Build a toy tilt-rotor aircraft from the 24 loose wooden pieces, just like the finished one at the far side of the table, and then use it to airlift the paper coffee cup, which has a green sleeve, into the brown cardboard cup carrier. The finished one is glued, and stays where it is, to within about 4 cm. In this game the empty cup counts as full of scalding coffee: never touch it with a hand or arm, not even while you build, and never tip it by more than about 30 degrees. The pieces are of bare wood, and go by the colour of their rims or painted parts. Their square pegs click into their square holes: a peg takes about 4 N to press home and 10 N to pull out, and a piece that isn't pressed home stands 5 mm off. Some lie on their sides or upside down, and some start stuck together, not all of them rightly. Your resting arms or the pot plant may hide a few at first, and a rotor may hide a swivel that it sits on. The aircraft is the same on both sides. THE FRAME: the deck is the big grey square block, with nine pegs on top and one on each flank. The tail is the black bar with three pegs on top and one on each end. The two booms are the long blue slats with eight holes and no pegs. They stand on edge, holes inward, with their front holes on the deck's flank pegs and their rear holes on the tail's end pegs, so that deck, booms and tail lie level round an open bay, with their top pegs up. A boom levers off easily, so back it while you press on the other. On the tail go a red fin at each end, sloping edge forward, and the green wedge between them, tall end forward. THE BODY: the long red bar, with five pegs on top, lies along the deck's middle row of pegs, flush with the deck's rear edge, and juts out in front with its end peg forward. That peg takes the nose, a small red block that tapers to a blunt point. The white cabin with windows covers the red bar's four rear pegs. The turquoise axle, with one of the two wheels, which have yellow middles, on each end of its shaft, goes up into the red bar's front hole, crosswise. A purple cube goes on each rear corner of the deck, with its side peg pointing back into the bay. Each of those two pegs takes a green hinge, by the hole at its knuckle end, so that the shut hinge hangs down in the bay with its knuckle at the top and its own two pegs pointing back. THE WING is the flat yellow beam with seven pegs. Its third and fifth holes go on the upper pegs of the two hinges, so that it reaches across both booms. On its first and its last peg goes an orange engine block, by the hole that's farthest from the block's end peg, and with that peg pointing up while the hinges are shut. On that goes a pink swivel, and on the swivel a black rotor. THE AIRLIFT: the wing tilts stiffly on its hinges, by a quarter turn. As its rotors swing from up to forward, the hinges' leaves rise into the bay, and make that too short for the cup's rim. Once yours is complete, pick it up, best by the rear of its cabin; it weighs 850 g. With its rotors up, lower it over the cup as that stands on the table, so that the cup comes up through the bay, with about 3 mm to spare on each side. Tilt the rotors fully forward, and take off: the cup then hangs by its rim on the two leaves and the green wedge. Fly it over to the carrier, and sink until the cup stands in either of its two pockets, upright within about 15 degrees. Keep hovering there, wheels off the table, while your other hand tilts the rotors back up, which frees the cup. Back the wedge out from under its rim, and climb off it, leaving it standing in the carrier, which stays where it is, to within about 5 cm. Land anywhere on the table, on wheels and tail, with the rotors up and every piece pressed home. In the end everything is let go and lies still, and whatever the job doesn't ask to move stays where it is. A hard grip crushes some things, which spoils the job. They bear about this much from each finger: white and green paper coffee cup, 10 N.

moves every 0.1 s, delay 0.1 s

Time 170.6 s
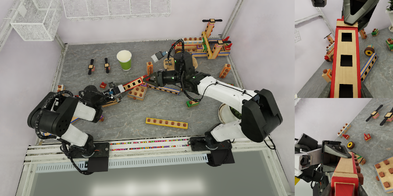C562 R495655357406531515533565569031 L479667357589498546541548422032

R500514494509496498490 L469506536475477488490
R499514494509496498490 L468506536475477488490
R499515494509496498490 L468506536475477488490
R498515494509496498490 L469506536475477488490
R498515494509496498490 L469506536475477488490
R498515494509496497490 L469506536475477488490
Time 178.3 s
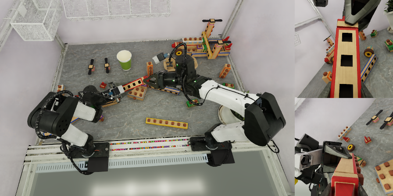C562 R496654356406528518532563571032 L480666356590496544539550423032

R499516491509495497490 L467510540472475488490
R499516492509495497490 L467510540472475488490
R499517492509495497490 L468510540472475488490
R499517493509495497490 L467510540472475488490
R498517493509495497490 L467510539472475488490
R498517492509495497490 L467510540472475488490
R497517493509495496490 L468510540472475488490
R497518493509495496490 L468510539472475488490
R497518493509496497490 L468510539472475488490
R496518493509495496490 L467510540472475488490
R496519493509495496490 L467510540472475489490
R495519493509495496490 L468510539472475489490
R495519493509495496490 L468510540472475488490
R495519493509495496490 L468510540472475488490
R494520493508495496490 L468510540472475488490
R494520493508495496490 L468510539472475488490
R493521493508495496490 L468510539472475489490
R492521493508495496490 L468510539472475489490
R492521493508495496490 L468510539472475488490
R492522493508495496490 L468511539472476488490
R493522493508495496490 L468511539472476488490
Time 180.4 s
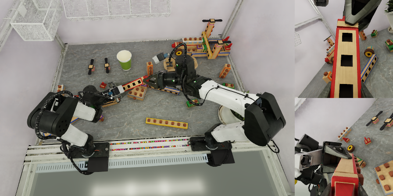C562 R496654356406528519532562572032 L479665356590496544540550423032

R493522493508495496490 L469511539472476489490
R493522493508495496490 L469511539472476488490
R494522492508495496490 L469511539472476488490
R494522492508495496490 L469511539472476488490
R494522492507495496490 L470511539472476488490
R494522492507495496490 L470512539472476489490
R498511496504498498490 L470512539472476489490
R502499500500500500490 L470512539472476489490
R503503497503498499490 L470512539472476489490
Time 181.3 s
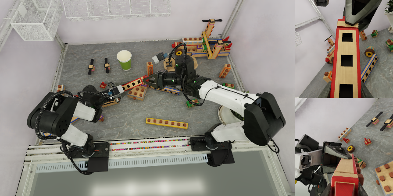C562 R495654356406528519532562571032 L479665356590496544540550423032

R504506494505497498490 L470512539472476489490
R503509491508495497490 L469512539473475489490
R504512489509494496490 L469512539473475489490
R504513489510493496490 L469512539473475490490
R504512490510493496490 L469512540473475490490
